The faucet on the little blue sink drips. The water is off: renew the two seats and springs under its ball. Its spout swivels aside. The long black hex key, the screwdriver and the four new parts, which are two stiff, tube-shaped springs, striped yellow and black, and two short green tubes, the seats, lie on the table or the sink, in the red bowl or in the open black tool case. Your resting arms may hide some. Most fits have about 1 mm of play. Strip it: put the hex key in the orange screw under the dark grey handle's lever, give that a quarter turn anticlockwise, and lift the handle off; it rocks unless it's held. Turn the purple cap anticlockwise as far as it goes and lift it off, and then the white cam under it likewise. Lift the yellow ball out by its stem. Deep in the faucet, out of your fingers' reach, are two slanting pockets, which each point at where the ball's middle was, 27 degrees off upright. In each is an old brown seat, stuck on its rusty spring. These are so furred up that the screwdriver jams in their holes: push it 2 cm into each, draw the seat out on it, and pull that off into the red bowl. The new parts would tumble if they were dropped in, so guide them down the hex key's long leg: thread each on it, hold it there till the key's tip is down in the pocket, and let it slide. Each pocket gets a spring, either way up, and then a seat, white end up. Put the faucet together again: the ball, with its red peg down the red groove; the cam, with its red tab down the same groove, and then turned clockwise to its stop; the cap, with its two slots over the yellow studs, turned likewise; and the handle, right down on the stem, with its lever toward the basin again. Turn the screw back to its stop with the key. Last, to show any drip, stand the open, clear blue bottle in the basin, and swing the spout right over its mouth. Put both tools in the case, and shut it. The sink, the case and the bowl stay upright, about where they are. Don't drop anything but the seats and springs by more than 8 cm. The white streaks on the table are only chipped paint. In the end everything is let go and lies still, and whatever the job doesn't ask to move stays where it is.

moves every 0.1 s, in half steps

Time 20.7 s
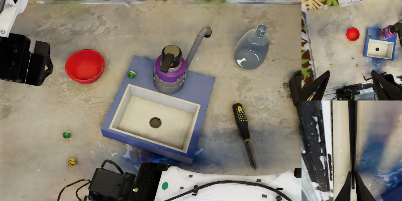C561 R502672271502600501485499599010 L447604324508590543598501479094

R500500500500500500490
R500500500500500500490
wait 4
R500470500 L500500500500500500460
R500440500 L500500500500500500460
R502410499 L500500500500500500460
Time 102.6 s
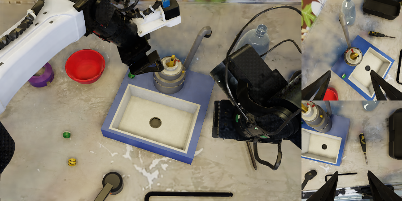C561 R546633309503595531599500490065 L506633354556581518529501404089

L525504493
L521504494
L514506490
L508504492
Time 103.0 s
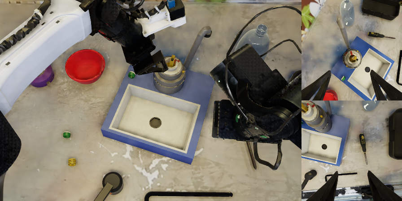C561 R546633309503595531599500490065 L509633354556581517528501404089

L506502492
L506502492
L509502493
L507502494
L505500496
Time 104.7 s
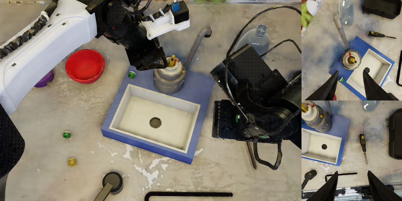C561 R546633309503595531599500490065 L511635353555582516528501404055

L524534506
L521532507
L517532508
L512530507
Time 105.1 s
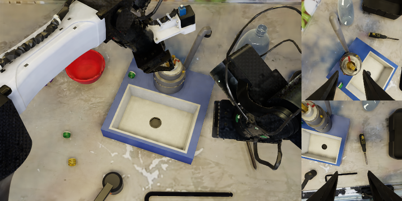C561 R546633309503595531599500490065 L514638354555582517528501404054

L512528505
L511526503
L511526503
L511528503
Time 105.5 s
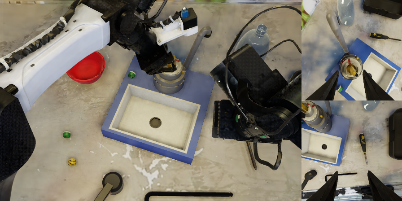C561 R546633309503595531599500490065 L515641354555582517528501404054

L509526504
L507522502
L504518501
L502514499
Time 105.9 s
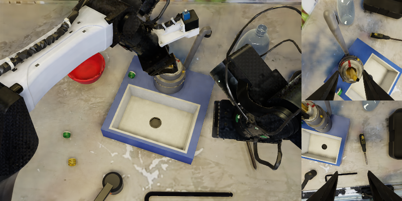C561 R546633309503595531599500490065 L516642355555582517528501404054

L502514499
L502514499
L501514498
L501510498
L502504499
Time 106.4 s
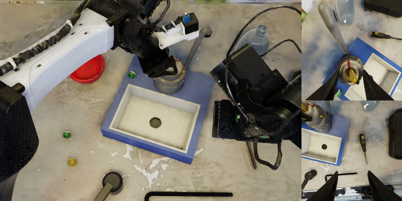C561 R546633309503595531599500490065 L516644355555582517528501404054

hold
hold
L500500500500500500460
L498500501500500500460
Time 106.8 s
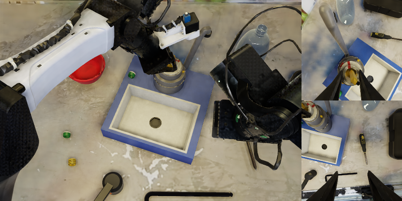C561 R546633309503595531599500490065 L517644355555582517528501404036

L498500499498500501463
L499500498498500501466
L499500498500500500466
L499500498500500500466
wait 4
L500500500498486501490
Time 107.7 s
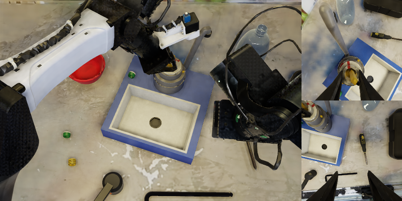C561 R546633309503595531599500490065 L517644355555582518529501404035

L500502500498472499490
L498502501500460500490
L499502502500452500490
L499502502499450502490
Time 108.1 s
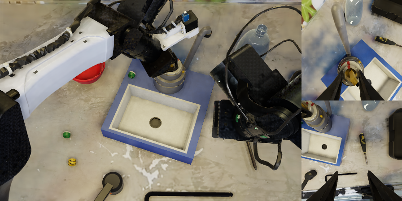C561 R546633309503595531599500490065 L516644355552581527545502411035

L499502502496448501490
L497502503496448501490
L497502503498446501490
L497502503498446501490
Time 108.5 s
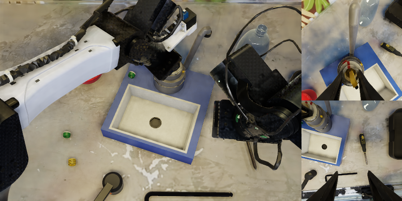C561 R546633309503595531599500490065 L516644355543582538565501424035

L497502503500446500490
L497502503500446500490
L497502503500446500490
L497502503499460498490
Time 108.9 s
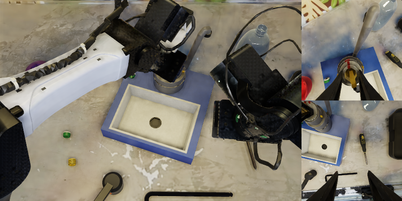C561 R546633309503595531599500490065 L515644355532582548582502442035

L497502503499476498490
L499502502499488498490
L500502500500494500490
hold
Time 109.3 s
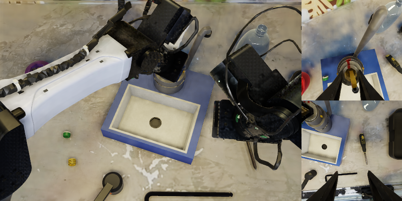C561 R546633309503595531599500490065 L515644354530581550585500448035

L497498503501500502490
L495492505498504501490
L493490506498506501490
L493484506
L497478503501504502490
L499478502
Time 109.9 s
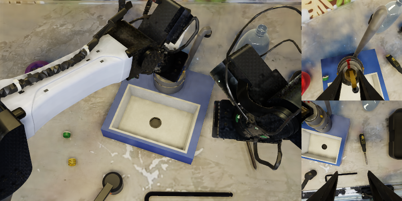C561 R546633309503595531599500490065 L515644354530582549585501448035

L497478503
L495478505
L495478505
L495478504
L495478504
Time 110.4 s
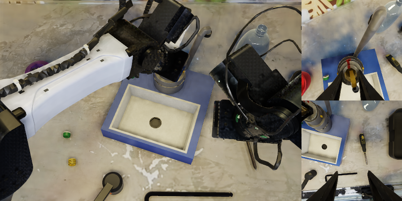C561 R546633309503595531599500490065 L515643354529582549585501447035

L497480503
L499484502
L499490504
L498492507
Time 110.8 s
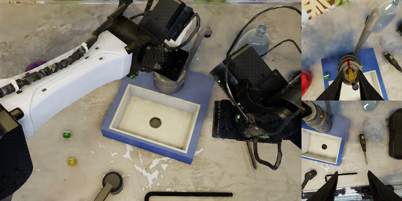C561 R546633309503595531599500490065 L515642354530583547584501446035

L498492507
L498492507
L500492506
L501492504
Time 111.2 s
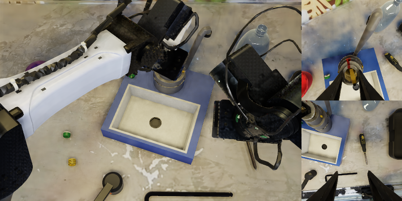C561 R546633309503595531599500490065 L515642354530583548584501446035

L503492503
L503492503
L503492503
L503494503
L501494502
L500496500
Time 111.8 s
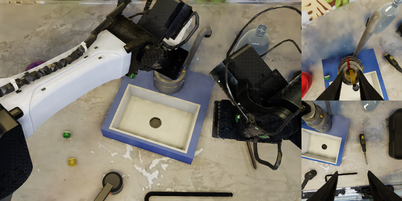C561 R546633309503595531599500490065 L515641355531582548584501446035

L500496500
hold
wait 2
L503484489
L507472479
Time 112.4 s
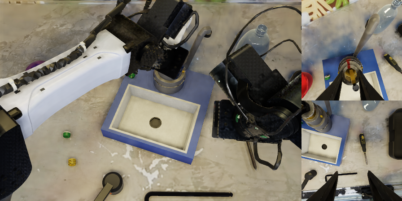C561 R546633309503595531599500490065 L515640355531582549584501446035

L507458479
L504448484
L506440484
L502440483495500504490
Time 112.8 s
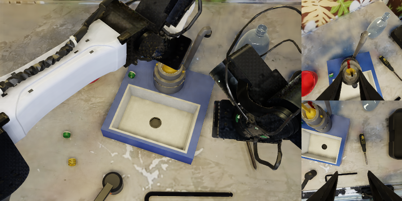C561 R546633309503595531599500490065 L516629355533579552584500446035

L487452483493502506490
L474472482490502509490
L446504476487508512490
L425512469488516510490
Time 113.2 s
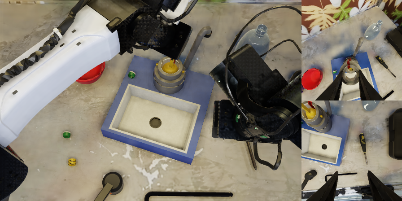C561 R546633309503595531599500490065 L513622354533580551583501445035

L411512471491518507490
L413520477495520504490
L431532482498524501490
L439552482496526501490
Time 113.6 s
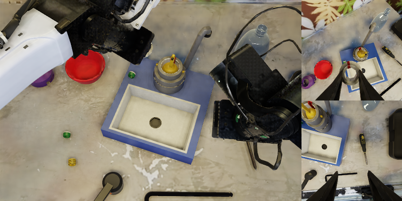C561 R546633309503595531599500490065 L496623350533581548581502441035

L461548486496524501490
L461544488498524499490
L457540487501524498490
L441546481499526498490
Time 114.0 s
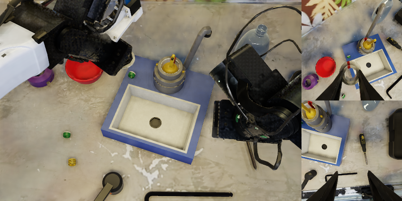C561 R546633309503595531599500490065 L486629348536582544576502435035

L455536488499522498490
L459536488499522496490
L458544485499524496490
L442556479497526497490
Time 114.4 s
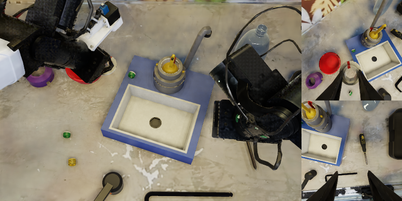C561 R546633309503595531599500490065 L476634347539582542571502430035

L455544481498522499490
L462544483499524496490
L464550481499526496490
L452564476497526497490
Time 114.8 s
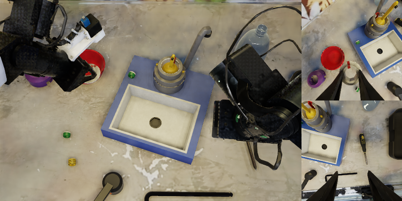C561 R546633309503595531599500490065 L466640346541582539566503425035

L462554482497520497490
L466552481497522497490
L464552481498524494490
L448564477496524495490
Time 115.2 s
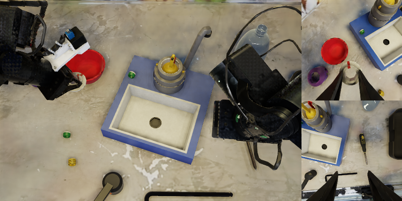C561 R546633309503595531599500490065 L457647344543582537562503421035

L463556477496522495490
L468560476496524495490
L471566477494524493490
L464576475492522494490
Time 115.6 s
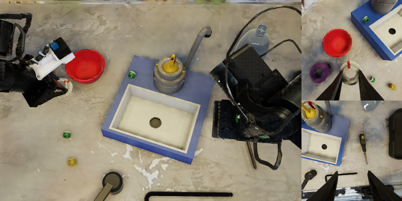C561 R546633309503595531599500490065 L448652343545582537556506418035

L468574476490520493490
L489572474490518493490
L506564478492516492490
L513562478490512493490
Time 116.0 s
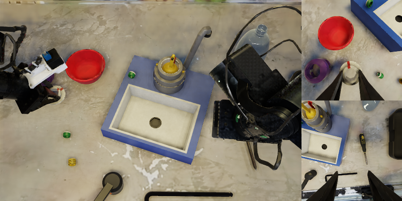C561 R546633309503595531599500490065 L444659342546582534552506415035

L513558480489508491490
L512552482489506491490
L511544480489506491490
L511544480487506491490
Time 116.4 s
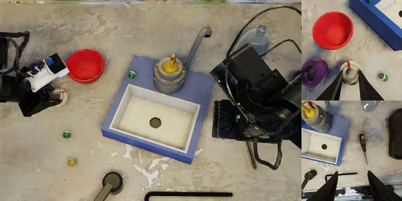C561 R546633309503595531599500490065 L444662343546582534551507414035

L513546478487504491490
L512550476487504491490
L511550474485504492490
L513544478485504492490
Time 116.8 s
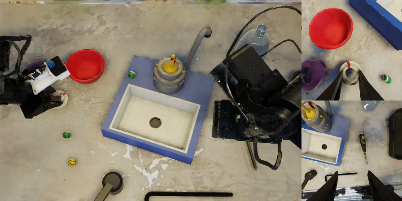C561 R546633309503595531599500490065 L444665343546582534551507414035

L513538478487504491490
L512534476487504491490
L512532476487504491490
L511530474485504492490
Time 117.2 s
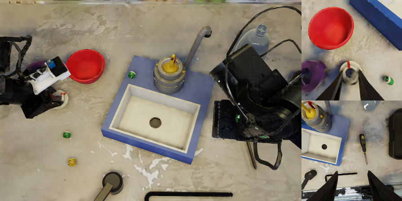C561 R546633309503595531599500490065 L444666343547581535551508414035

L511530474485504492490
L510528475485504492490
L507520479490502494490
L505508488493500498490
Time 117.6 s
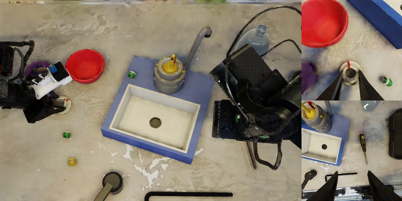C561 R546633309503595531599500490065 L445670341550582530549501413035

L502502493
hold
hold
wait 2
R511488480 L501498502500500500520
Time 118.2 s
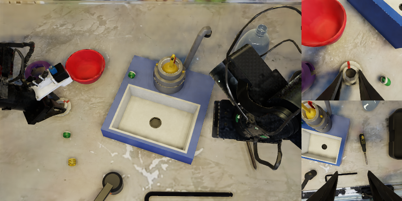C561 R546633309503595531599500490065 L445670340550582529549500413035

R520476461 L501498502500500500520
R530464444 L501498502500500500518
R538460434 L501498504
R530476450 L486474495
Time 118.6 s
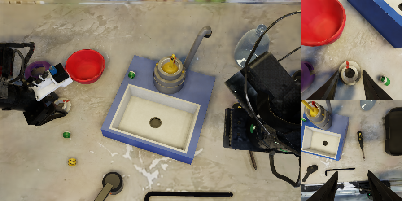C561 R549627302501595532600502491065 L445670340550582528549500413053

R521490471495502495500 L469450486
R511500489496502495500 L465442485
R505500495 L493434490506496500500
R504498499 L528436494510494499500
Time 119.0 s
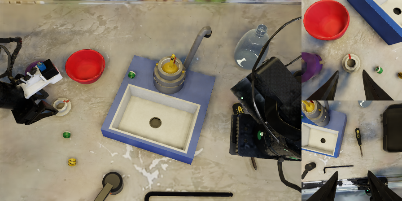C561 R551627299502595531600501490065 L441663338549582529552500414053

R502496499 L557444497510488497500
L575452500508480498500
L578462505508474498500
L547476512506474498500
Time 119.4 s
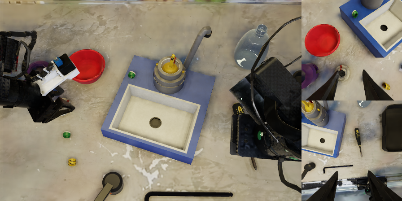C561 R551627299503595531599500490065 L455656336550580533554501416053

L541472520508470500500
L548468522510468499500
L564460522515466500500
L547464518514474498500
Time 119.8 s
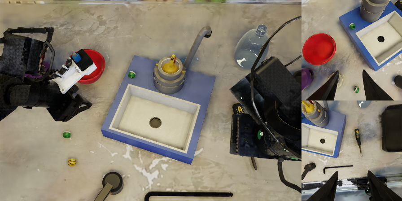C561 R551627299503595531599500490065 L465653336547580538561502421053

L542462524516468498500
L545462527514466498500
L563454526516464498500
L549456526518472497500
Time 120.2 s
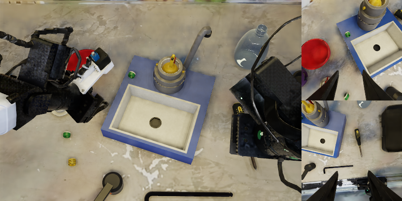C561 R551627300503595531599500490065 L474651335542580543569503427053

L546444539522468496500
L553440541521466494500
L568434541523464494500
L579438536521464494500
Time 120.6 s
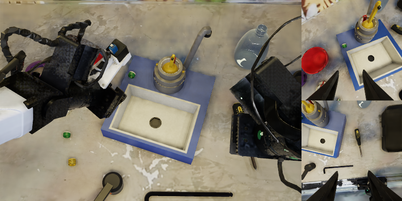C561 R551627300503595531599500490065 L485644337539576551576505435053

L574446535519460495500
L568448537517458495500
L565448534517456495500
L560450531515458496500
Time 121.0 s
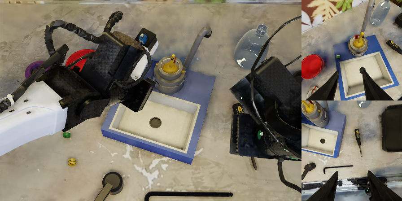C561 R551627300503595531599500490065 L499638339533573560583507445053

L551456525515460496500
L536464523514466498500
L523474525512470499500
L520480528510474499500
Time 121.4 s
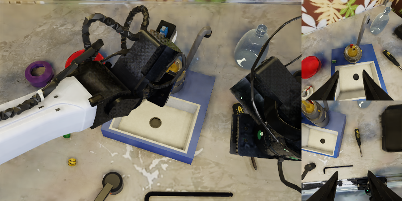C561 R551627300503595531599500490065 L507634340527570566589507455053

L518484528510476499500
L517486524510480499500
L514486521510482499500
L512484520510484499500
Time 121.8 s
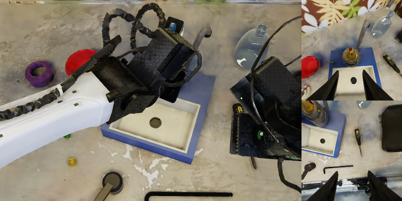C561 R551627300503595531599500490065 L511634342523570568592508461053

L512482520512486499500
L512484520510486499500
L514484519510488499500
L509486516510490499500
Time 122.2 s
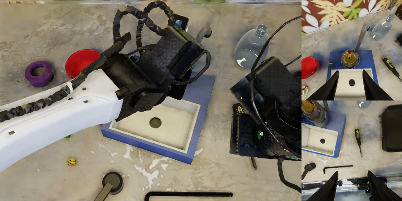C561 R551627300503595531599500490065 L513633344522569569593508463053

L504488513510490499500
L499486513510492499500
L499486513508492500500
L499488513508492500500
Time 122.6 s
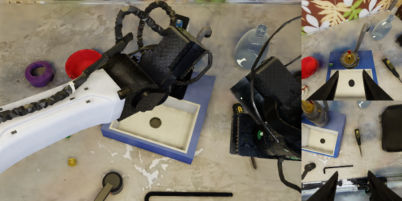C561 R551627300503595531599500490065 L513633344521569569593508464053

L499488513508492500500
L501490510508494500500
L502490508506496498500
L504492505506498498500
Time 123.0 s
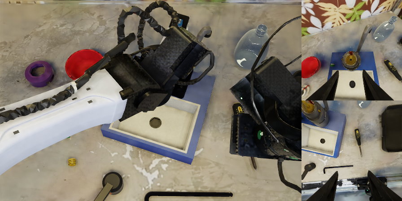C561 R551627300503595531599500490065 L513632345518567572594510467053

L504492505
L503494503
hold
hold
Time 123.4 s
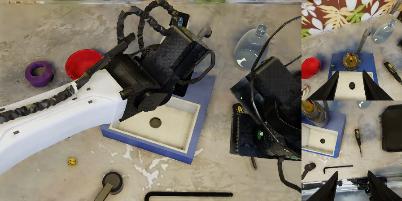C561 R551627300503595531599500490065 L513632345518566573594510468053

hold
hold
hold
L502514514498500501480
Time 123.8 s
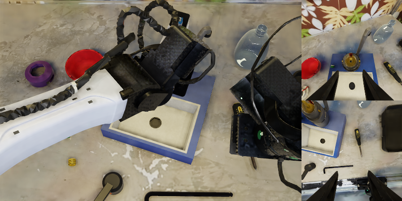C561 R551627300503595531599500490065 L513631345519566573594509468049

L502524529498500501481
L503528532498500501489
L503528532
L501518533
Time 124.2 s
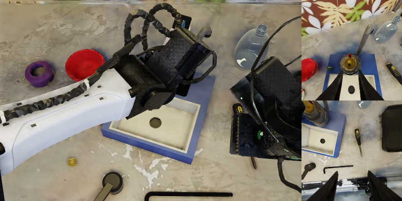C561 R551627300503595531599500490065 L515636348518567572594510468035

L502510531
L503506524
L501508520
L501510520
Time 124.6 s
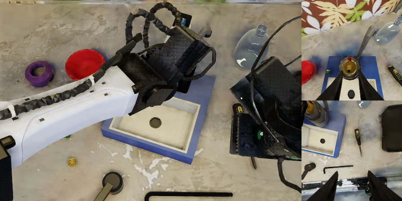C561 R551627300503595531599500490065 L515638351518566573594509468035

L500512523
L501512525
L498510521
L498506517
